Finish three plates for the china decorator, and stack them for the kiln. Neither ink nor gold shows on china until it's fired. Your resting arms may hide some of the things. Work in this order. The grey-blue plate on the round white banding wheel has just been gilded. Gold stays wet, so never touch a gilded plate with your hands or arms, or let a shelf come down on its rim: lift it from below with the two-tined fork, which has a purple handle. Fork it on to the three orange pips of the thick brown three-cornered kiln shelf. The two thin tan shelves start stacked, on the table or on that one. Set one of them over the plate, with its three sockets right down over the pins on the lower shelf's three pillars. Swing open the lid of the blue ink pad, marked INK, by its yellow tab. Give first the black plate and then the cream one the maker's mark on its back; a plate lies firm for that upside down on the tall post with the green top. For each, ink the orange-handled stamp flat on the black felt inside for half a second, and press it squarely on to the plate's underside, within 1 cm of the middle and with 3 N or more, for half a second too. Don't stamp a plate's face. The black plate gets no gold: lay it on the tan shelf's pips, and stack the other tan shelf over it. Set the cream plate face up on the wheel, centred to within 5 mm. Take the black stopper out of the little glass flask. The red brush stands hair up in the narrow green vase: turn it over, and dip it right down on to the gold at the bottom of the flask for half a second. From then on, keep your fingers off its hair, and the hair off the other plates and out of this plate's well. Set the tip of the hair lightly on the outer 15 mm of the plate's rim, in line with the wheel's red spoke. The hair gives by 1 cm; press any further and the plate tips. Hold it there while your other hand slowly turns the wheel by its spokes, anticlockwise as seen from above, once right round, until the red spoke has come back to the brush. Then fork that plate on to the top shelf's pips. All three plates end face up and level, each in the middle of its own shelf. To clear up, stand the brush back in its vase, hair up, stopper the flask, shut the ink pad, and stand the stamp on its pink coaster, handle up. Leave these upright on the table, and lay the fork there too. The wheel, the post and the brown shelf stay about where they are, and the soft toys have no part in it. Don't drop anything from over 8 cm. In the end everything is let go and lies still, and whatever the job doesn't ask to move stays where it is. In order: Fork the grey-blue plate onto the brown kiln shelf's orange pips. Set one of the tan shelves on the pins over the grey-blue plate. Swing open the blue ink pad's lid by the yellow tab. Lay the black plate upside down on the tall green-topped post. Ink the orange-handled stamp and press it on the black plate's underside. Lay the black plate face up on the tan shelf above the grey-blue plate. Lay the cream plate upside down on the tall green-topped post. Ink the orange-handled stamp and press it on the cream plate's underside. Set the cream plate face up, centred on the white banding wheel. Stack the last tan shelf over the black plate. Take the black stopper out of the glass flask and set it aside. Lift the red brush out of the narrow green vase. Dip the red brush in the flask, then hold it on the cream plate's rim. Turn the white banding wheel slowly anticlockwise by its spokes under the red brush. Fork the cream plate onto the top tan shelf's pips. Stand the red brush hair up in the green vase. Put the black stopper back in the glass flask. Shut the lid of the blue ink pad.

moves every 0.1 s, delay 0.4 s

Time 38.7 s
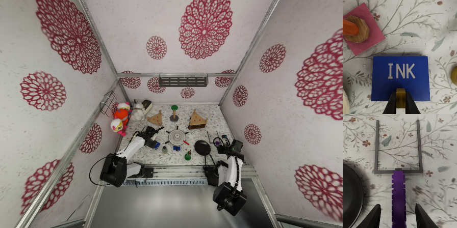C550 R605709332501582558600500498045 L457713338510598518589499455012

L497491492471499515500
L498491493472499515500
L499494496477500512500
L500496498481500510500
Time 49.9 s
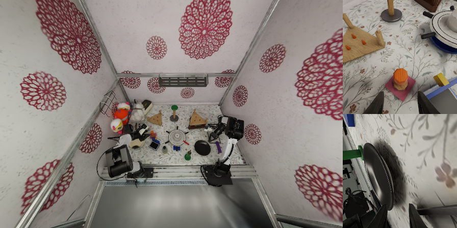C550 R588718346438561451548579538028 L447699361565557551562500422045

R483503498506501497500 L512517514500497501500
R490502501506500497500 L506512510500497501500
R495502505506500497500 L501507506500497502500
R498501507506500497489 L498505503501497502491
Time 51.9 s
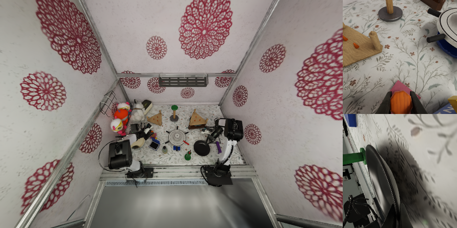C550 R579719340437561451548580537005 L455707367565557551562500422025

R502463499502498499495 L501461494497501499490
R503446499505498499495 L501442497499501500490
R508439503518492496495 L499432497501502502490
R512438505528486493495 L497433494499503503490
R514444507535482490496 L500449478494508502490
R515451510538481488496 L503463463491512500490
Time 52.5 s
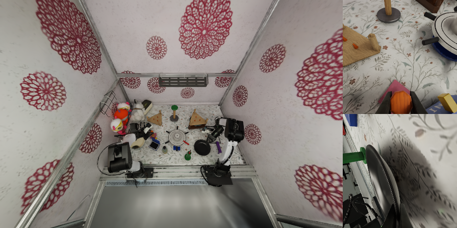C550 R580716341439564454549576542005 L455700365565558550562498422025

R513455514539481486496 L506487437487513499490
R513457522541481485496 L507502418485513498490
R509453532544482484496 L509516416488511499490
R506448539547484483496 L510527421491509500490
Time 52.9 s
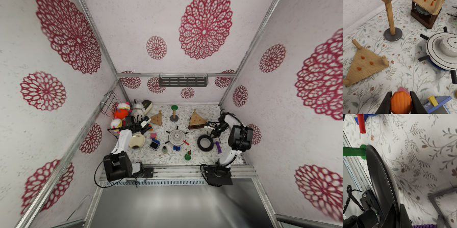C550 R584697346451583473549551570005 L454678366564558550559503420025

R499441546549485484496 L515536455499512497490
R494433552552487485496 L517538488507515495490
R485426556554487488496 L516533510511515493490
R478420559556488490496 L514527519513512493490
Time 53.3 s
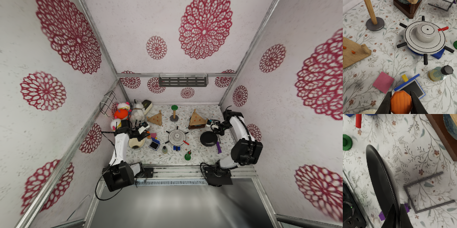C550 R587682351467594505539509592005 L454679345566564539553497415025

R467423557554488493496 L510519517512508494490
R459429555552488495496 L508515512511506495490
R454446557545489498496 L506515506506504495490
R453456561541490499496 L505516502503503495490
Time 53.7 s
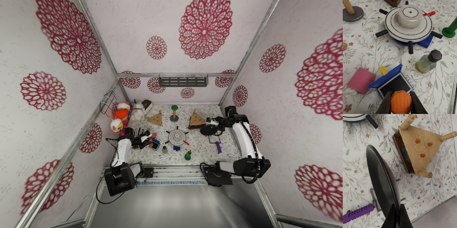C550 R582664361476586545523460589005 L458693337571563530543494410025

R453460564539492501496 L505508500502502496490
R452461565539493502496 L505502499501502496490
R452463563538495503496 L505497500501502496490
R452462561539495503496 L505496499500502495490
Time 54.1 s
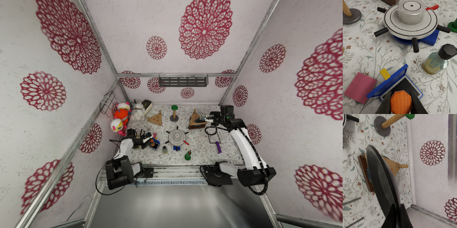C550 R568649373469562572507426567005 L459701340573560531540500408025

R453465556537496504496 L505497498500502495490
R454467550536497505496 L505497498500502495490
R458470542534498506496 L504497498500502496490
R462472535532499507496 L503498498499501497490
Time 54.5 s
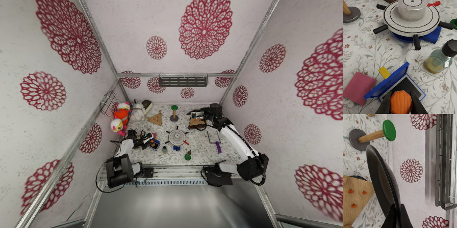C550 R551647388461543581500411546005 L459703340573560532539501408025

R467474529529499507496 L502499499
R471476524528500508496
R474479519526500508496
R476482516524500508496
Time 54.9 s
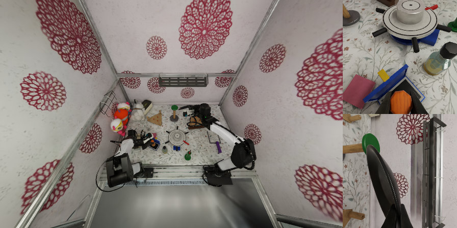C550 R535649400454525586498404527005 L460702340576558531538500408025

R479484512523500508496
R481486510522501508496
R484488507520501508496
R486489505519501507496
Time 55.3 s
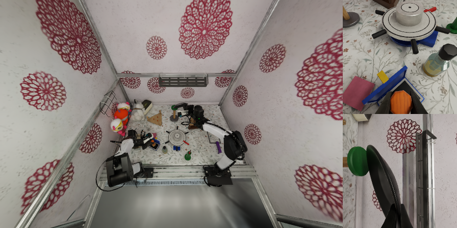C550 R525651406451510587499401511005 L461702340576557531538500407025

R490490504517501507496
R492492503516502507496
R496497503513502506496
R498501502510502506496
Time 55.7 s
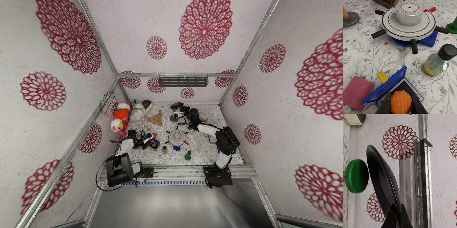C550 R517655408449500586501400501005 L461702340576557531538499407025

R501496502509502505496
R502489502509502505496
R502484502509502505496
R502484502509501505496
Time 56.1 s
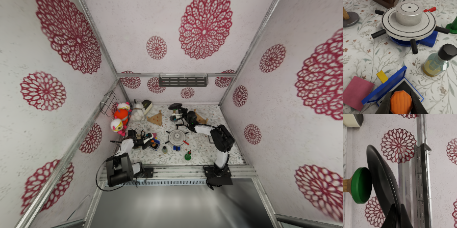C550 R514660409448495586502400495005 L461702340576557531538499407025

R502486502508501505496
R502487501507501505496
R502487501506501504496
R502487500505501504496
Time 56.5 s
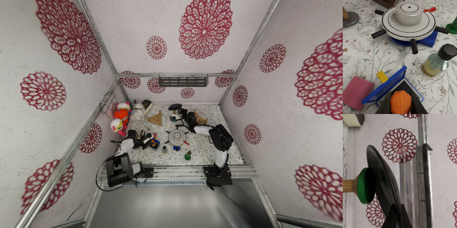C550 R514661409449493586503400494005 L461702340577557531538499407025

R501489500504500503496
R501494500
R500498500
hold
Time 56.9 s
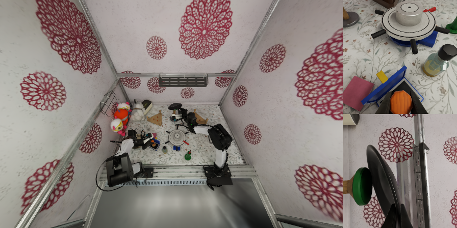C550 R514660409450489586505401490005 L461702340577557531538499407025

hold
hold
R500504501
R500508501
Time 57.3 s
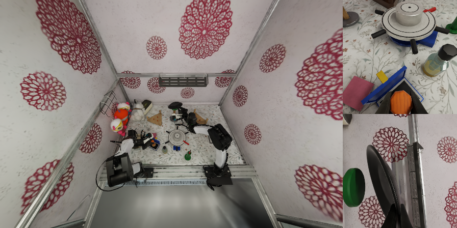C550 R514658409450485585507401487005 L461702340577557531538499407025

R500512501
R501515500
R501515499
R501515498
R501513498
R501511498
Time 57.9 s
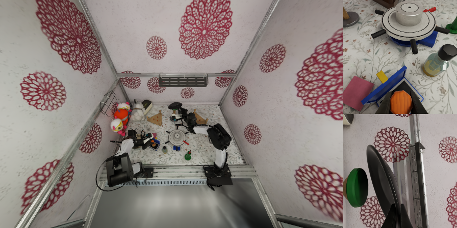C550 R514660409450485585507401487005 L461702340577557531538499407025

R501507498
R501504499
R501502499
R501502499
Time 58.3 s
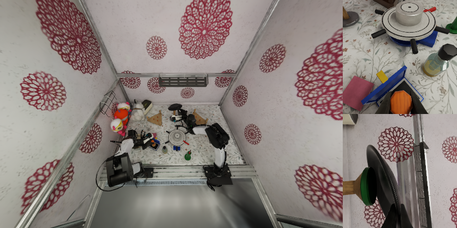C550 R514665410450486586507401487005 L461702340576557531538499407025

R500507499499500500528
R500510499500500500528
R500516500499500500519
R500523500
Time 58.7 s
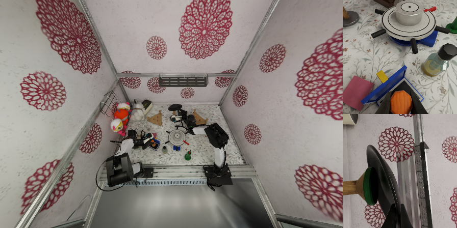C550 R514665409450485585507401487005 L461702340576557531538499407025

R499525501 L499503502
R499525500 L498507505500500501490
R499523501 L498511503
R499523500 L498512502500500502490
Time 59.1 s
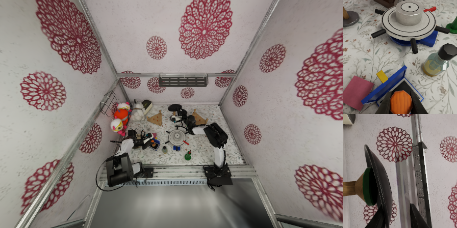C550 R514666410450483585508402485031 L461702340576557531538499407025

R500518500498500499508 L498513497498500502490
R500513500497500499508 L499515493496500502490
R500509499497500498505 L500513492496500502490
R500509499497500498500 L500510492497500501490
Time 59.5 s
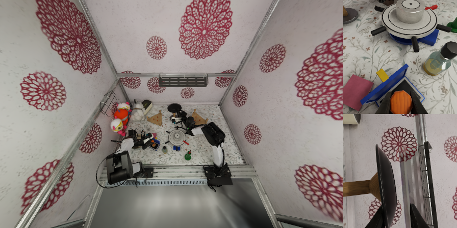C550 R514672410450483585508401485031 L460704341576557530538498407025

R500510499497500498500 L500509492
R501509500497500498500 L500509492
R501509500497500498500 L500509492497500501490
R500507500497500499500 L500509492
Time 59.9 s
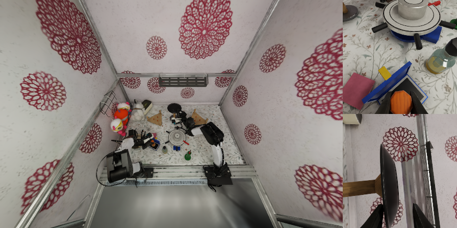C550 R514673410450483585508402485039 L460705341575559530538498408025

R499506500 L500509492
R499505500 L500509492497500501490
R500503501 L500509492497500501490
L500509492497500502490
L499509492496500502490
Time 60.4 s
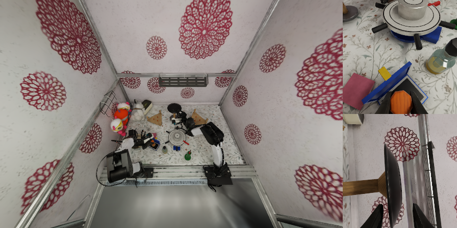C550 R514675410450484585508401486039 L460705341575558530538498408025

L499509492496500502490
L499509493496500502490
L499509493496500502490
L499509493496500502490
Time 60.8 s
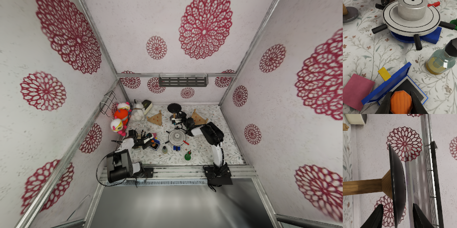C550 R514676410450486586507401488039 L460705341576558530538499407025

L499509493496500502490
L499509493496500502490
L499509493496500502490
L500500493496500501490
L501492492496500500490
L502481494499500499490
L502470498502500499490
L501468505503500499490
L500471508502500499490
L501478505498500499490
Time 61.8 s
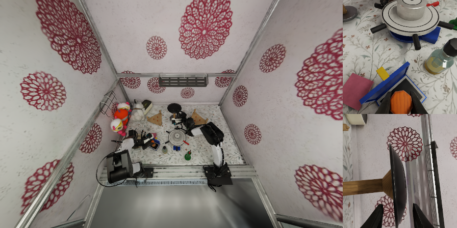C550 R514676410450486586507401488039 L460705340576559529538497408025

L501481501496500499490
L501482499494500499490
L500482498492499500490
L499482495488499501490
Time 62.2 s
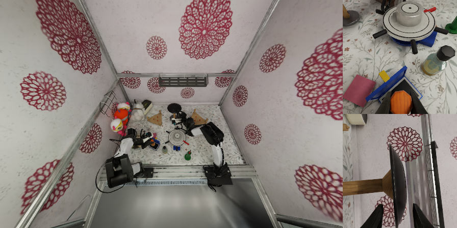C550 R514676410450486586507401488039 L460699340575559530538498407025

L499481492484498502490
L498476496480497504490
L498472499477496506490
L503461521482494505490
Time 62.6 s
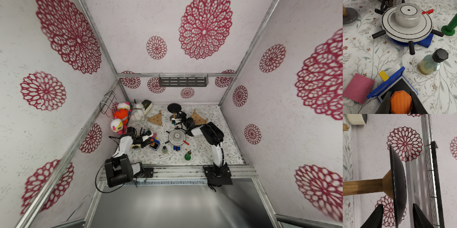C550 R514676410450486586507401488039 L460696339574562526538493408025

L508453538488492504490
L517448553497490502490
L523446561502488500490
L530446563506486497490
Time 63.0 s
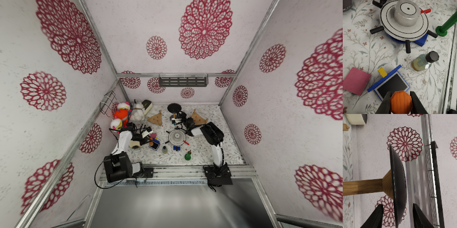C550 R514676410450486586507401488039 L459689340570570515540480411025

L533447568509485496490
L538452570512482495490
L541455573514479494490
L543463575515475494490
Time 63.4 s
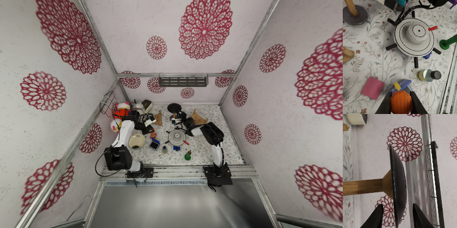C550 R514676410450486586507401488039 L464675356566574517546479414025

L543467580516472494490
L540466583516471494490
L538462585516471494490
L532456579515475494490
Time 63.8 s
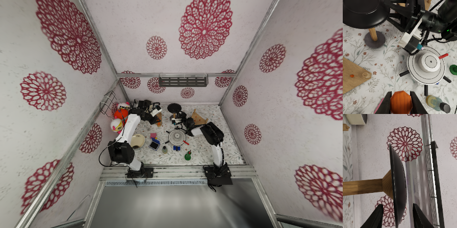C550 R514676410450486586507401488039 L477664374563571531556485419025

L528454570514479495490
L523456558512483496490
L521462548510486496490
L518467537508489497490
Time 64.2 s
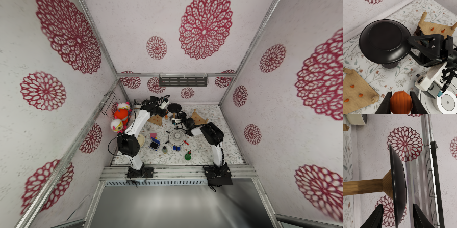C550 R514676410450486586507401488039 L491662395554568549573491432025

L516470531508491497490
L520485530509492497490
L524500531510491497490
L517510522507494498490
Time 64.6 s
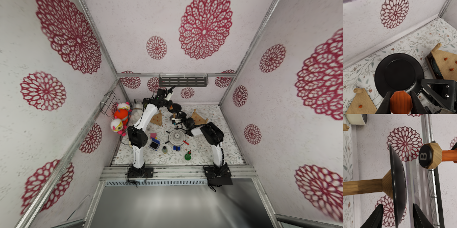C550 R514676410450486586507401488039 L500652414547562563582496443024

L510509516507497497490
L501503510506498496490
L499494508507498496490
L497487505506498496490
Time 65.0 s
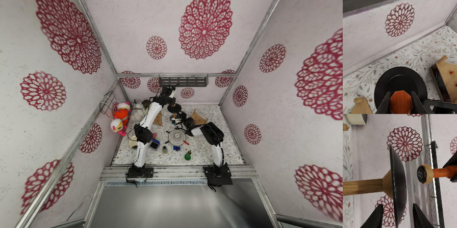C550 R514676410450486586507401488039 L506652421542560568585499448024

L497487505505498497490
L497487504504498497490
L497487504504498497490
L497487504504498498490
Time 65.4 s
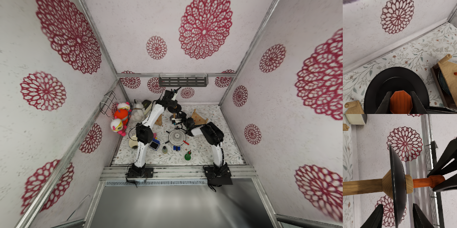C550 R514676410450486586507401488039 L509660422543560568585499448024

L497487503504498498490
L496487503503498498490
L497487503503499498490
L497488502503499498490
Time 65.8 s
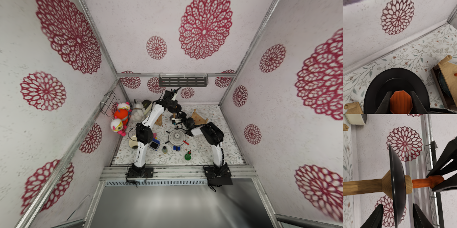C550 R514676410450486586507401488039 L509660422543559569585499448024

L498488502503500498490
L500488501503500498490
L502488500503501498490
L502489500503501499490
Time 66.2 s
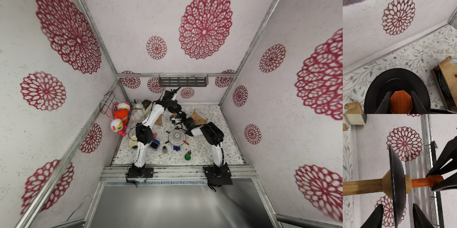C550 R514676410450486586507401488039 L509660423542559569586498449024

L502491500
L502494500
L502496500
L502497500
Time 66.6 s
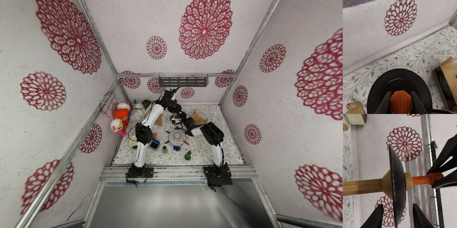C550 R514676410450486586507401488039 L508659423542558570586498450024

L501497500
L501497500
L501497500
hold
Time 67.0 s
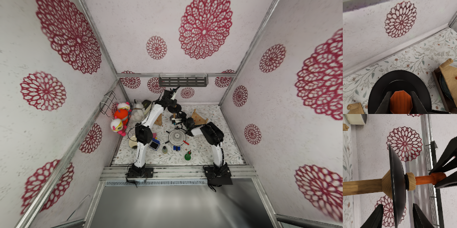C550 R514676410450486586507401488039 L508657423542557571586498450024

hold
L500502500
L500503500
L500503500
L500507501
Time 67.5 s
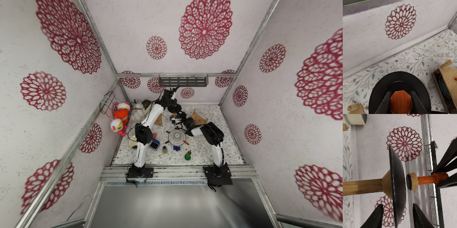C550 R514676410450486586507401488039 L508656424542556571586499450024

L501510501498500501490
L501515501497500501490
L501519501496500502490
L500523501495500502490
L500528501494500503490
L500532500492500503490
L500536499491500504490
L500541499490500505490
L500544499490500505490
L500546500489499505490
L500549500489500505490
L500547500489500505490
L500544500490500504490
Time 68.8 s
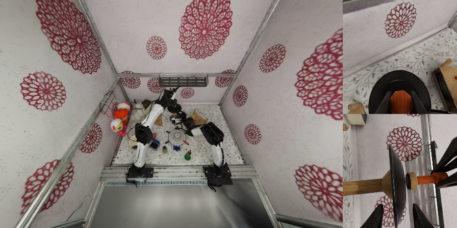C550 R514676410450486586507401488039 L508657423542557571586499450024

L500541500491500504490
L500539501492500504490
L500538501492500504490
L500537501492500504490
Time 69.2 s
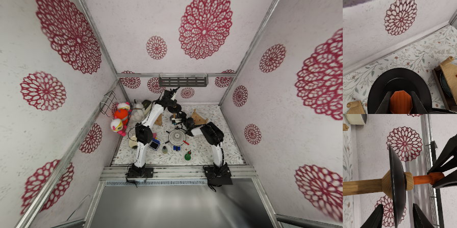C550 R514676410450486586507401488039 L508659423542559569586498450024

L500537501492500504490
L500536499492500504490
L499535497491500504490
L498536496490500504490
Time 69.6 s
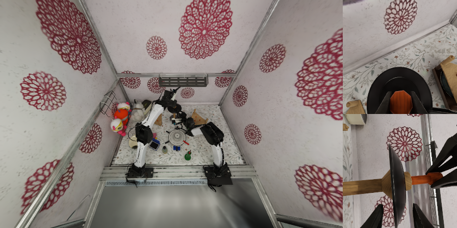C550 R514676410450486586507401488039 L508660423541559569586498450024

L498535495490500505490
L498535495490500505490
L498535495490499505490
L497535495490499505490
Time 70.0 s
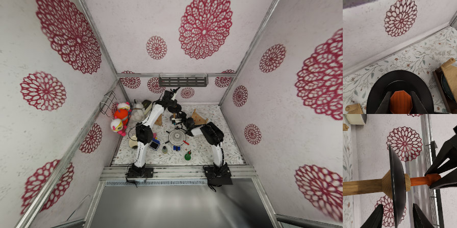C550 R514676410450486586507401488039 L508660424542557570586499450024

L497535495490500505490
L497535495489500505490
L497527495490500504490
L497519494492500504490
L497507494493500503490
L497496494495500502490
L499488496497500501490
L500480498500501500490
L490450488505497498490
